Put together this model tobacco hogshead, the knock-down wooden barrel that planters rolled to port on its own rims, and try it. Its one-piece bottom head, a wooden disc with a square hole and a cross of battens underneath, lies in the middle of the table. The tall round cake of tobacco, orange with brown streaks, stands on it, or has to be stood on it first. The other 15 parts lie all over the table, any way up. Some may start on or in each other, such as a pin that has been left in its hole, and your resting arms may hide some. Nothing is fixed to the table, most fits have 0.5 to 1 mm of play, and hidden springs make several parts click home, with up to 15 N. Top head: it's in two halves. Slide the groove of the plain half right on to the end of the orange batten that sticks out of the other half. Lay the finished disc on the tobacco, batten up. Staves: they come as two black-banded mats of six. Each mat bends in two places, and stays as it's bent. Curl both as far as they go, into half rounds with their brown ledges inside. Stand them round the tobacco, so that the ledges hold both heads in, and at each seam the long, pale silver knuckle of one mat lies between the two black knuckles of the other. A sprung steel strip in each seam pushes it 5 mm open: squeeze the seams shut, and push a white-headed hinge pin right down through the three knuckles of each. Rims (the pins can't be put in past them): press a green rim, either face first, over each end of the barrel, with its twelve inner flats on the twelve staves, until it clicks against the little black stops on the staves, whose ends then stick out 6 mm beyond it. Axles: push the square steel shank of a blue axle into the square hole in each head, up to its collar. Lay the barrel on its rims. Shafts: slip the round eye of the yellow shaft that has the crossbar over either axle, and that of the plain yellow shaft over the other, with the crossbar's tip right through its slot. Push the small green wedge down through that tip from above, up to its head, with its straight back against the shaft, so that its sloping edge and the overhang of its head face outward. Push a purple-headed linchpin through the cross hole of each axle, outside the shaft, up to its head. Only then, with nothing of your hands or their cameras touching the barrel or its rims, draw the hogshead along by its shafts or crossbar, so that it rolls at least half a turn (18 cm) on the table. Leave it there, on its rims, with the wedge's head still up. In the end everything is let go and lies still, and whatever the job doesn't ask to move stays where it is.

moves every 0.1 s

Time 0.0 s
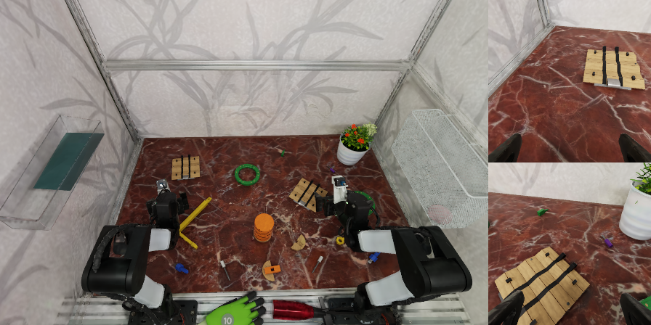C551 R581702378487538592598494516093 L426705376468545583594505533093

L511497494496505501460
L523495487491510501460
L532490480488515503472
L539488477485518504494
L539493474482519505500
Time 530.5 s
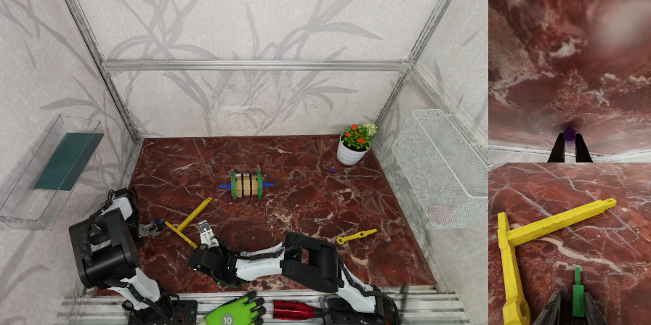C551 R467720340462552577590502543021 L400722329472593479559499419010

R502500501
R502500501
hold
hold
hold
R508494490499501499500 L514495500
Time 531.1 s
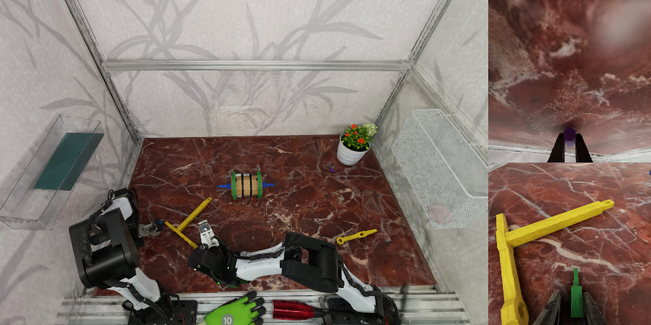C551 R467720340463551577591501542021 L401722329472593479559499419010

R516487480498503498500 L528489500
R515486481498502498500 L526490500
R522481482494505498500 L529483499501501500500
R530477488492509499500 L531478499501502499500
R537473489490512498500 L536474500501504499500
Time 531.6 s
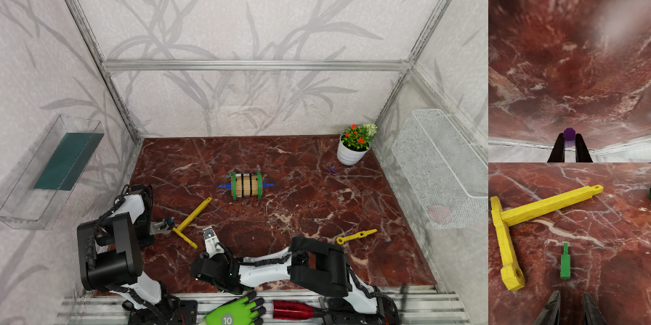C551 R474719333469557576592498539021 L412718330470593479554499416010

R544475494489514498500 L531467506502505499500
R547481498488515498500 L523462509501505499500
R550488501487515497500 L516460511500505499500
R551492502486515497500 L510463517499506499500
R551493503485515498500 L506468520498508499500
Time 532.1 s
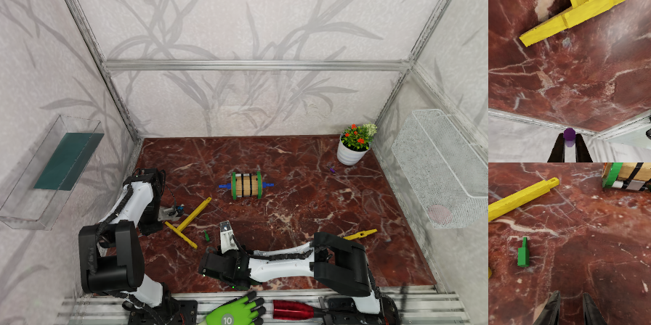C551 R489714333483566573597499523021 L419703339468594486547503412010

R549493502484514499500 L502473523496508499500
R547493500484514500520 L501483528495510499500
R546493499484513500520 L501489532495511499500
R546494499484513500511 L500494535496512500500
R546494498484514501500 L500497538497512500500
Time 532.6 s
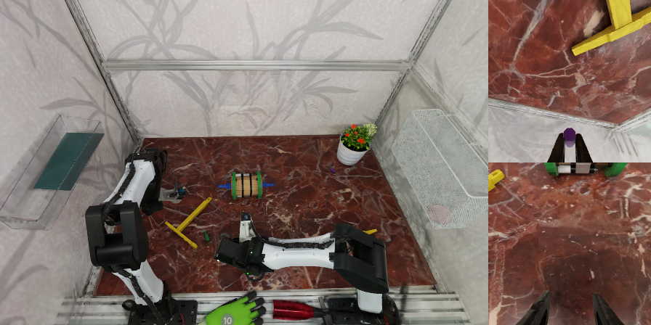C551 R505712335495576565600500507041 L419697354468594488539501408010

R545494497484514501500 L499499539498512500500
R544494496483514501500 L498500540498512500500
R544495495483514502500 L498506539498513501500
R544495495483514502500 L499511539498513501500
R544495494484513502500 L499515538498513501500
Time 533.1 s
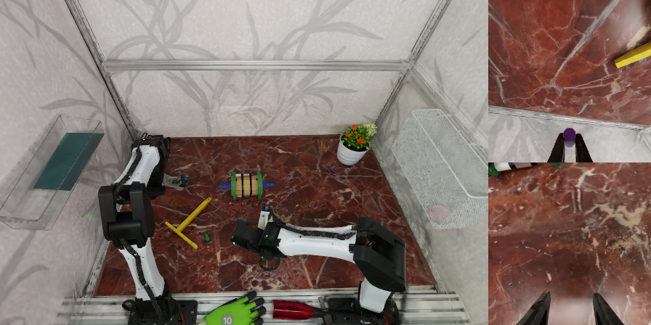C551 R520711337504585553599502489041 L418700371467594490527500404010

R542495493484513503500 L499523534499513501500
R542495492484513504500 L498530530500512501500
R541495492484514504500 L498535526500512501500
R544495492483515505500 L499537522501511502500
R547495491482517506500 L499538517502510502500
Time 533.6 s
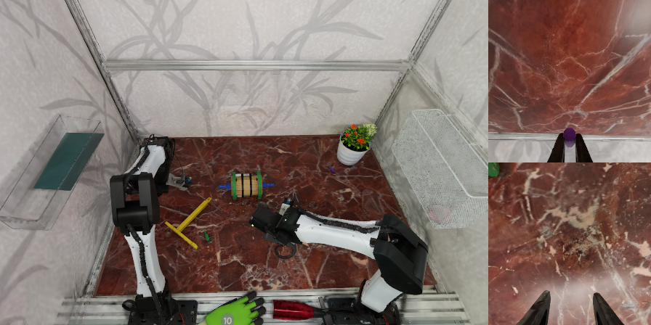C551 R535710339508592539596504471041 L418712380467594493516498401010

R537496489485513505500 L500528510502508502500
R537496488484513506500 L500522506501506501500
R538496488483514507500 L499517505501504501500
R533497488485512505500 L500513503501503501500
R535495488485513506500 L500514500
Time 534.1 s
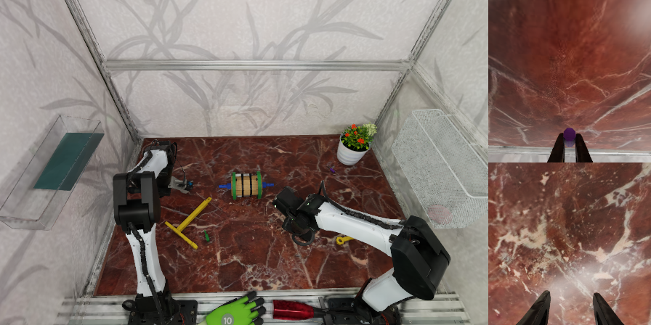C551 R549709341508596526587505452041 L418718383466594496512500401010

R536495487484513508500 L500514498
R530495486486510507500 L500512498499502501500
R533494486486511508500 L500510498498502501500
R532494485485511509500 L500508498498502501500
R540494486484515511500 L500507498498502501500
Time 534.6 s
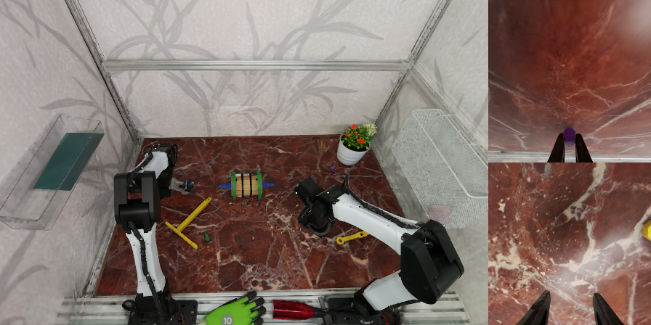C551 R563708342504599513576506435041 L418720383466594496512500401010

R543493486483517512500 L500505498
R539493484484516514500 L500504498499502501514
R536492484484515515500 L500504498499502501512
R533491485486515517500 L500504498499502501508
R531490487487515517500 L500503498
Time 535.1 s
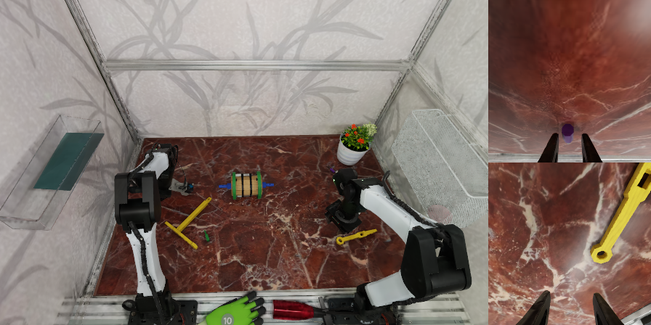C551 R583708342494600500554504416041 L418721382465594496510500401022

R529492490488516518500 L500501499
R527494492489515518500
R514494491491510515500
R509494491493508515500
R507493492494508515500
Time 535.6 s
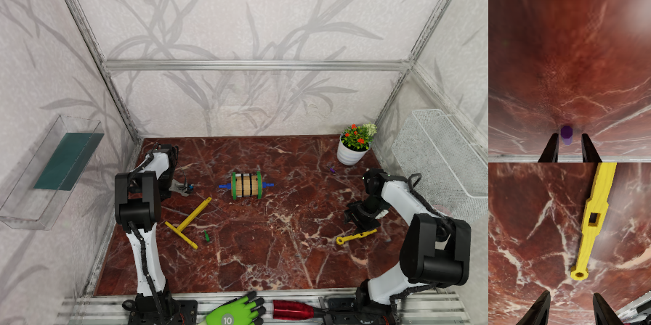C551 R595709341481598494536501407041 L417722382465594496510499400022

R510494493494510515500
R506493494495508513500
R501493494496504511500
R499492494497502509500
R500493494498502509500
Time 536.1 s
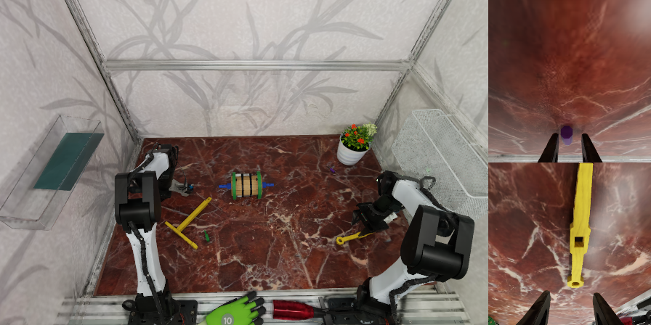C551 R601711341475596493528500404041 L417722382465594496510499400022

R500493494498502508500
R499493495498501508500
R499494495498501508500
R500494496498501508500
R498492496498501508500
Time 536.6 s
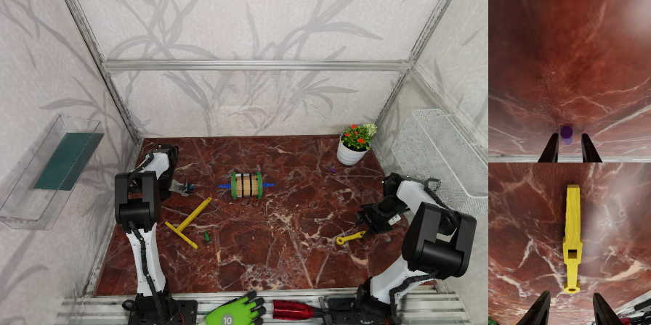C551 R605712340473596492526499404041 L417722382465594496510499400022

R495491497498501507500
R492490496499501507500
R491490495498501507500
R491490495498501507500
R491490495498501507500
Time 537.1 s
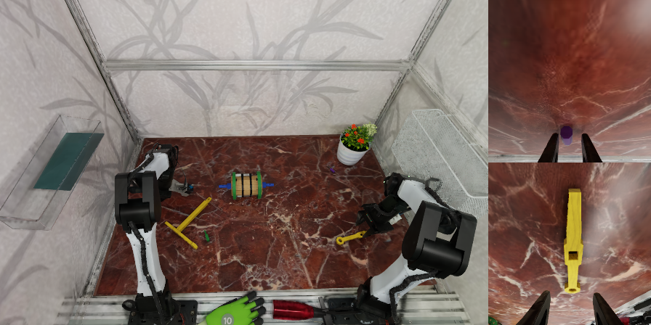C551 R605712341472596492526500404041 L417722382465594496510499400022

R492491495498501506500
R494494495498501505500
R496496496499501503500
R498498498
hold
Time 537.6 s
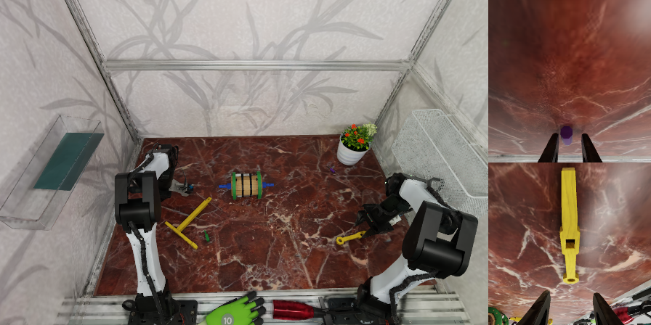C551 R603710339467594491525499403041 L417722382465594496510499400022

hold
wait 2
L505489499501498499500
L510477498501497498500
L514467494505491494500
L516457494509485491500
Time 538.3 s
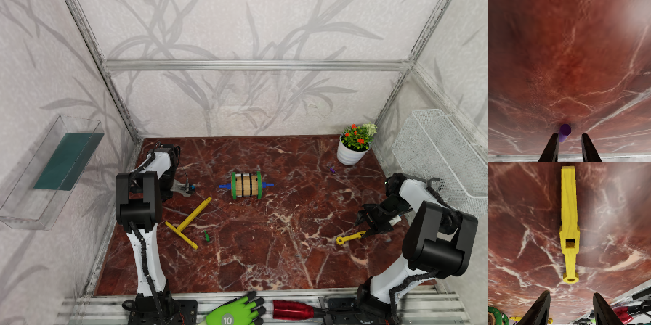C551 R603710339467594491525499403041 L420719380467594493513498401022

L517453491513480488500
L520455486513478486500
L523464480512478485500
L526472473510478484500
L526477472510478484500
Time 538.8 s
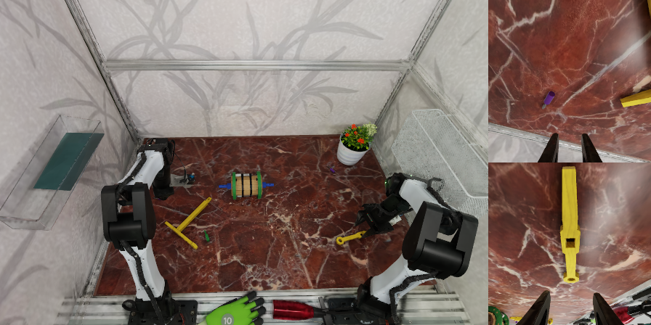C551 R603710339467594491525500403041 L426705373480598501537508407022

L526477474511477484500
L526476476512477484500
L526475477513477484500
L525475478513477484500
L525476479513477483500
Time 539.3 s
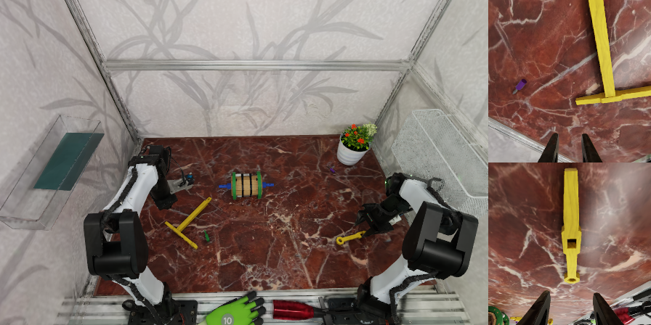C551 R603710340467594492525500403041 L434696360493599508561511421022

L525476480513477483500
L526477481513477483500
L526476481514478483500
L525476482514478483500
L518482492511483487500
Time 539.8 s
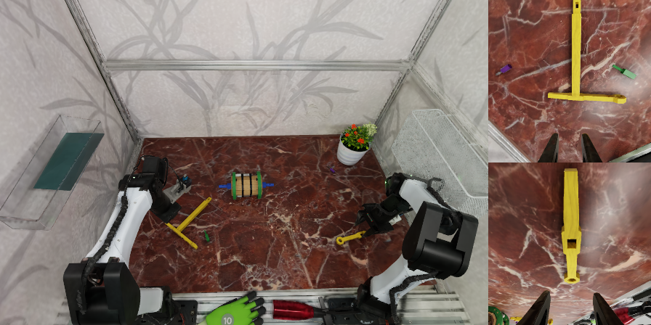C551 R603710340467594492525500403041 L442688348505597522580509441022

L517483495509485488500
L516486496508486488500
L516487493508487489500
L513486496508489490500
L511487499507491491500
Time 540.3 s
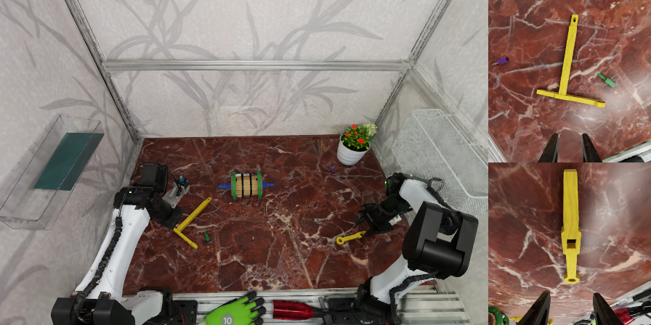C551 R603710340467594491525500403041 L446684343509595530589506454022

L510490499506492492500
L510491499505493493500
L510490499506494493500
L508489500506494493500
L508491499505494494500
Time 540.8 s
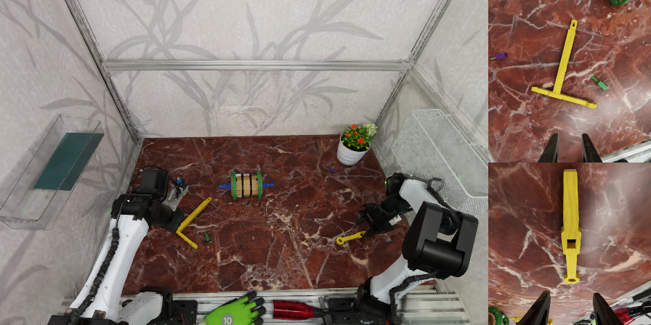C551 R603710340467594491525500403041 L448682340511593534592503461022

L508491500505494494500
L507493502504496495500
L504494504504497496500
L503495505503498497500
L503495506503499497500
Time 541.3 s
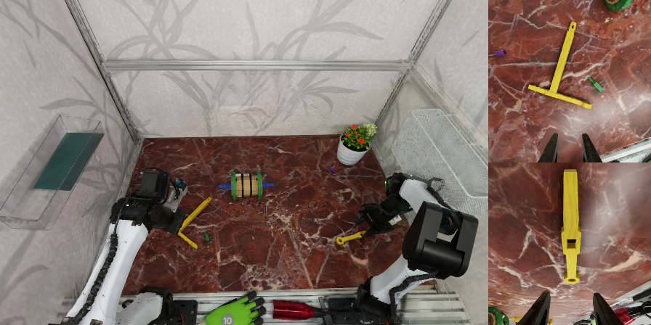C551 R603710340467594491525500403041 L449682339512593535594501465022

L503495506503500497500
L503495506504500498500
L503495506504500498500
L503495506504500498500
L502496505503500498500
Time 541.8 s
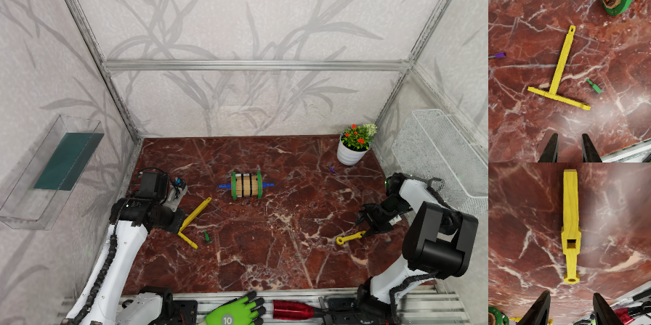C551 R603710340467594491525500403041 L449681340514592537594500465022

L501497504
L500498503
L500499502
hold
hold
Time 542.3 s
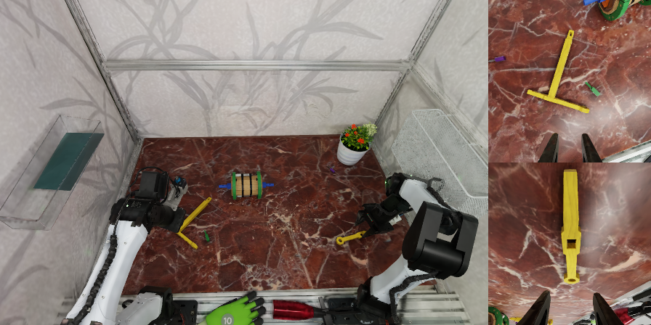C551 R603710340467594491525500403041 L450680341515591538594499465022

hold
hold
R495514499 L501508509496503503523
R489528498500499500500 L503516518492506504523
R490527499 L503515518492506504513
R492522503 L503515525493508506500
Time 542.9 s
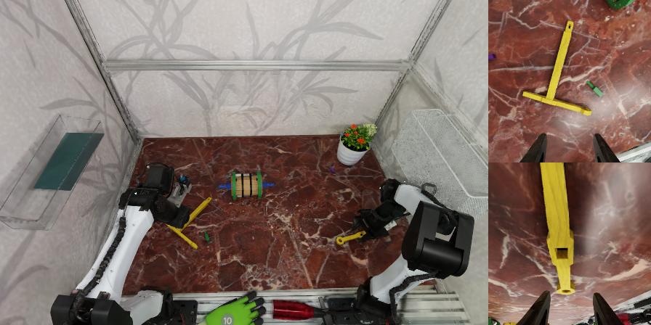C551 R601716337467594490526499403041 L450687344514595528593498463044

R496518508 L504515529493511507500
R496516505 L504512529494510507500
R495515502 L503518531491511508500
R495514502 L502521529490512508500
R495512501 L502518526491511508500
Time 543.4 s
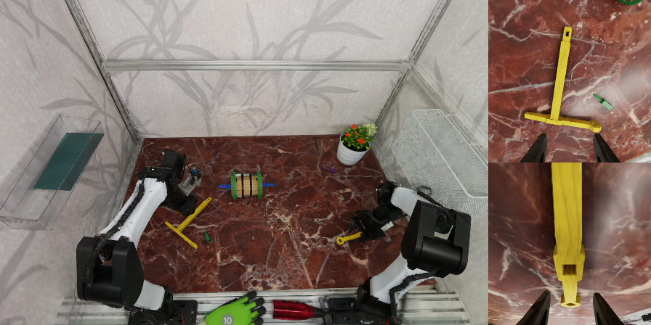C551 R600720338469595493526501403041 L453694356511598515588497452044

R495510501 L501521520490511508500
R496507501 L501520515490511508500
R496506501 L500519514490510508500
R496506500 L499518509490509507500
R496506500 L498512501492506506500
